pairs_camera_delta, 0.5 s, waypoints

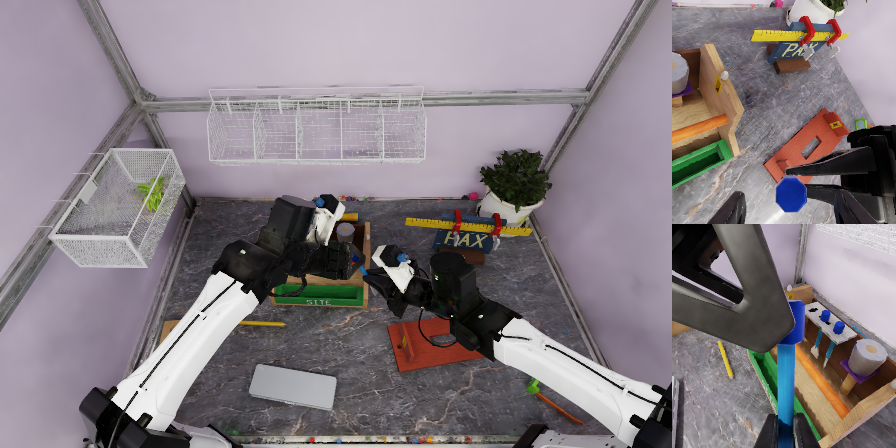R 72 111 719, -80 -18 58, 52 -70 50, 9. L 25 67 681, 68 8 73, 73 5 -69, 51. Camera 872, -2 -64 -77

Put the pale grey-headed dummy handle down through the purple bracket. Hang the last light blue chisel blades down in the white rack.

R: position x=+0 y=+0 z=+0 grip=-9 | L: position x=+8 y=-3 z=+7 rotation rx=+0.0 ry=+0.5 rz=-1.0
